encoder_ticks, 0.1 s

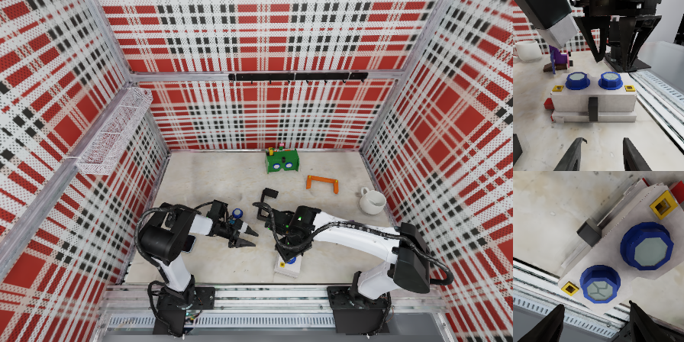R joints 62 88 69 -70 0 33, 124 -69 119, -1 0 -100, 48 -88 -1, 57. L joints -19 100 31 4 81 65, 184 62 90, -27 -95 -13, -96 27 -1, 40. Camera -122 51 885, 63 0 -77, 0 -100 0
2753,3053,2828,1254,2047,2428,57,1826,3187,2406,2099,2970,2789,40

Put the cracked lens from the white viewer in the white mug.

2748,3057,2796,1297,2044,2420,57,1826,3187,2406,2099,2970,2789,40
